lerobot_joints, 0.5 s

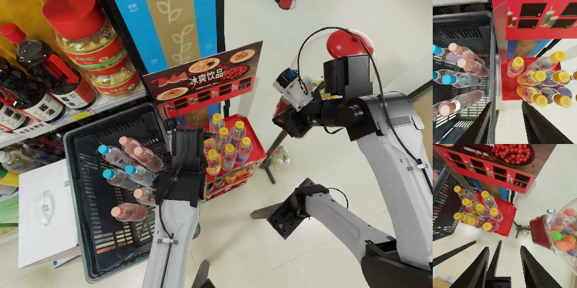R joints -32 57 63 -65 -18 -28, 227 -310 351, 58 1 -82, 1 -100 0, 50. L joints -45 98 79 -38 -15 -21, 342 -45 282, 55 -17 -81, -32 -95 -2, 49. Camera 140 3 830, 28 -24 -93, -66 -75 0
{"right_j1.pos": -32.1, "right_j2.pos": 57.4, "right_j3.pos": 62.6, "right_j4.pos": -64.6, "right_j5.pos": -18.1, "right_j6.pos": -27.5, "right_grip.pos": 54, "left_j1.pos": -44.7, "left_j2.pos": 98.3, "left_j3.pos": 78.8, "left_j4.pos": -38.0, "left_j5.pos": -15.4, "left_j6.pos": -20.8, "left_grip.pos": 53}

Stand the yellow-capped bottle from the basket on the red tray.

{"right_j1.pos": -32.1, "right_j2.pos": 57.4, "right_j3.pos": 62.6, "right_j4.pos": -64.6, "right_j5.pos": -18.1, "right_j6.pos": -27.5, "right_grip.pos": 55, "left_j1.pos": -44.5, "left_j2.pos": 93.0, "left_j3.pos": 76.9, "left_j4.pos": -40.3, "left_j5.pos": -14.6, "left_j6.pos": -20.9, "left_grip.pos": 54}
